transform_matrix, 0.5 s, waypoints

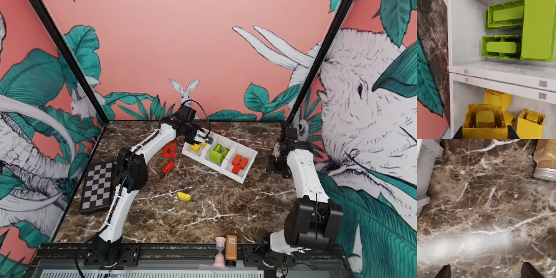R 298 -355 163, 23 -5 -97, -18 -98 1, 55. L 511 -36 125, 34 -52 -78, -72 38 -57, 30. Camera -118 -61 887, 63 -1 -77, 0 -100 1
right matrix: 0.957 -0.179 0.228 0.298 -0.173 -0.984 -0.048 -0.355 0.233 0.007 -0.973 0.163; gripper: 0.055
left matrix: -0.598 -0.725 0.341 0.511 -0.763 0.385 -0.520 -0.036 0.245 -0.571 -0.783 0.125; gripper: 0.030

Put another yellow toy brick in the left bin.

right matrix: 0.957 -0.179 0.229 0.298 -0.172 -0.984 -0.048 -0.355 0.234 0.007 -0.972 0.163
left matrix: -0.571 -0.781 0.253 0.503 -0.776 0.413 -0.478 -0.035 0.269 -0.469 -0.841 0.063; gripper: 0.000
